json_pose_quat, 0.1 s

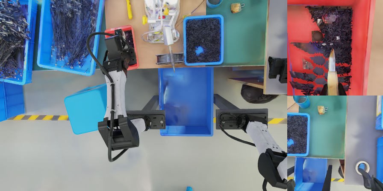R 270 -270 323, 47 0 -88, 2 -100 1, 92. L 332 284 67, 27 2 -96, 11 -99 1, 11. Camera 257 61 1032, -12 16 -98, -4 -99 -16
{"right": {"position": [0.270, -0.270, 0.323], "rotation": [0.000, 0.970, 0.012, 0.243], "gripper": 0.092}, "left": {"position": [0.332, 0.284, 0.067], "rotation": [0.002, -0.989, -0.057, -0.135], "gripper": 0.011}}

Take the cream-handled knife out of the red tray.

{"left": {"position": [0.344, 0.286, 0.109], "rotation": [0.006, -0.984, -0.056, -0.167], "gripper": 0.000}}
